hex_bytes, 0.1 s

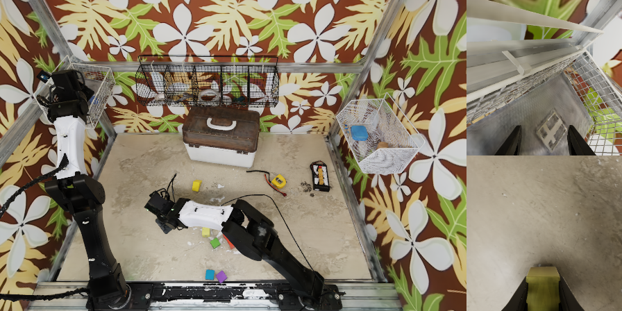R -249 870 371, -34 88 34, 71 0 70, 29. L -582 532 719, -51 34 79, 64 -46 62, 43. Camera 898, 0 78 62, 100 0 0

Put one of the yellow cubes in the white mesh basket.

807801801800800800FFF80880280080080080089E
